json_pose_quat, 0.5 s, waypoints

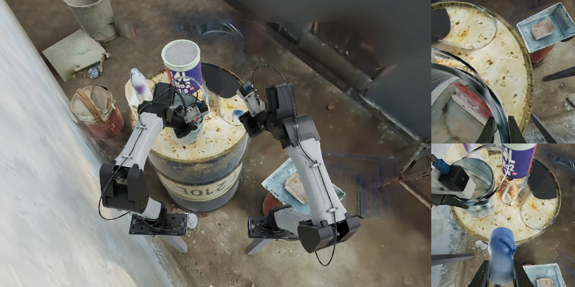R 278 -77 1189, 56 48 -68, 65 -76 -1, 25. L 322 97 1057, 30 -50 -81, -90 -42 -8, 16. Camera -181 -3 1861, 47 2 -88, 3 -100 0
{"right": {"position": [0.278, -0.077, 1.189], "rotation": [0.142, -0.861, -0.314, -0.375], "gripper": 0.025}, "left": {"position": [0.322, 0.097, 1.057], "rotation": [0.134, 0.795, -0.522, 0.279], "gripper": 0.016}}

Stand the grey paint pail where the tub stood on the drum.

{"right": {"gripper": 0.000}, "left": {"position": [0.313, 0.091, 1.019], "rotation": [0.173, 0.793, -0.523, 0.260], "gripper": 0.000}}
